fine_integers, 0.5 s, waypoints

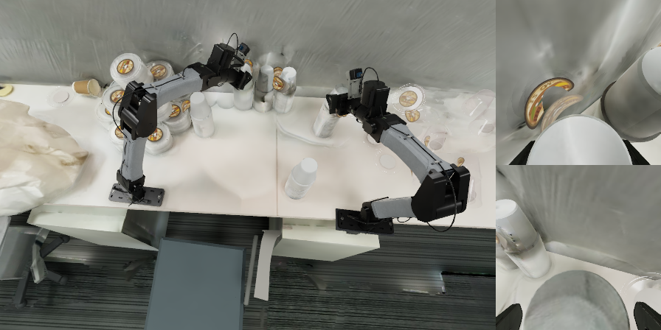R 391 -277 235, 82 32 -48, 37 -93 0, 92. L 489 84 186, 66 -46 -59, -57 -82 0, 66. Camera -272 -4 984, 42 3 -91, 11 -99 2
39142,-27692,23488,-25001,-4759,-14898,9154,48904,8374,18630,24607,-7792,12541,6588

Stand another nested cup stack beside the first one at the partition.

39129,-27669,23487,-24938,-4787,-14987,5162,48792,8298,18220,24630,-7814,12478,9206
